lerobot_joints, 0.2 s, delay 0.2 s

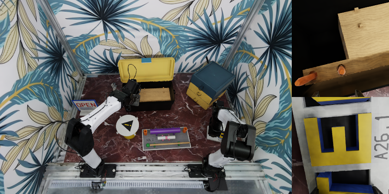R joints -15 88 47 -48 10 93, 223 -392 28, -5 -17 -98, -95 31 0, 56. L joints -33 95 80 -43 -13 -18, 379 107 175, 55 -10 -83, -19 -98 -1, 37. Camera -146 11 974, 56 2 -83, 0 -100 -2
{"right_j1.pos": -15.0, "right_j2.pos": 88.3, "right_j3.pos": 47.5, "right_j4.pos": -48.4, "right_j5.pos": 9.9, "right_j6.pos": 92.9, "right_grip.pos": 60, "left_j1.pos": -32.5, "left_j2.pos": 94.7, "left_j3.pos": 80.3, "left_j4.pos": -43.0, "left_j5.pos": -12.7, "left_j6.pos": -18.3, "left_grip.pos": 40}

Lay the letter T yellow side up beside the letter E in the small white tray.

{"right_j1.pos": -12.5, "right_j2.pos": 89.1, "right_j3.pos": 50.4, "right_j4.pos": -55.6, "right_j5.pos": 16.0, "right_j6.pos": 89.7, "right_grip.pos": 52, "left_j1.pos": -32.5, "left_j2.pos": 94.7, "left_j3.pos": 80.3, "left_j4.pos": -43.0, "left_j5.pos": -12.7, "left_j6.pos": -18.3, "left_grip.pos": 40}
